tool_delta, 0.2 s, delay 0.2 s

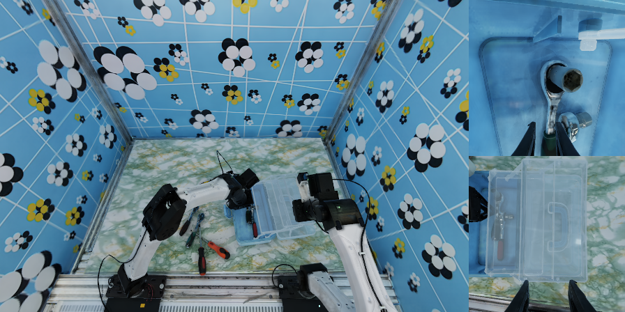R 225 683 321, -6 89 45, 99 0 13, 39. L 39 865 426, 24 96 16, 96 -26 13, 22. Camera 901, -1 77 63, 100 1 0

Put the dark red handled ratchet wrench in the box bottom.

R500500500500500500501 L506492407504497509501
